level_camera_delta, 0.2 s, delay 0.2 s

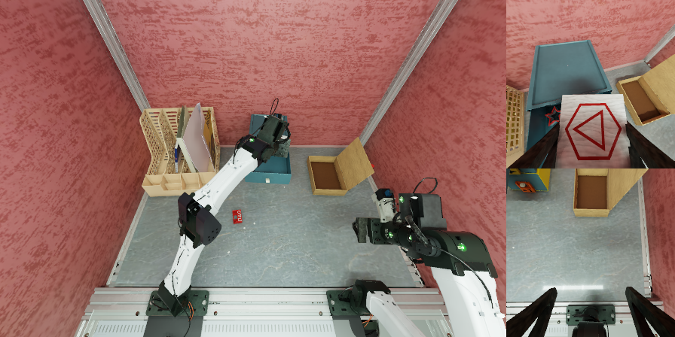R 368 566 226, 0 86 50, 100 -1 0, 93. L 93 530 550, 28 61 74, 95 -5 -32, 78. Camera 799, 1 78 63, 100 -1 0

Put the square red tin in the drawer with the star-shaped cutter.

R500500500500500500501 L500546498489500507460
